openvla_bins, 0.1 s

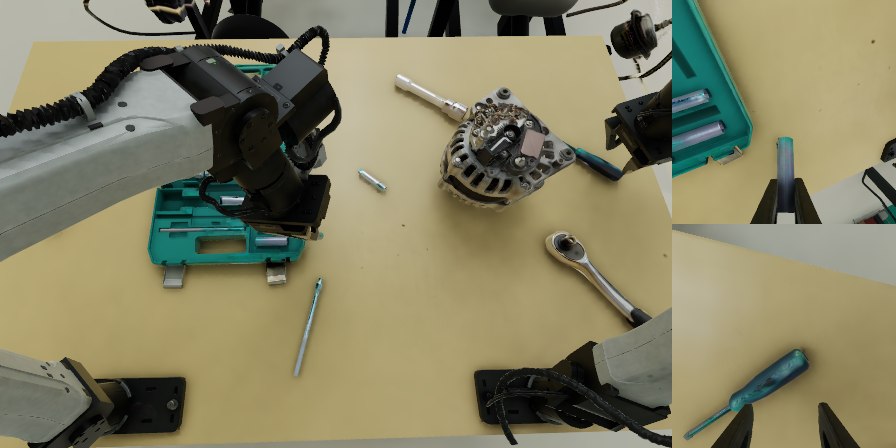R 473 -111 572, 20 34 92, 24 89 -38, 46. L -39 11 476, 27 48 83, 94 6 -34, 12. Camera 554, 1 -34 -94

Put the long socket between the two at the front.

128 128 128 128 125 114 123 124 127 128 136 136 137 18
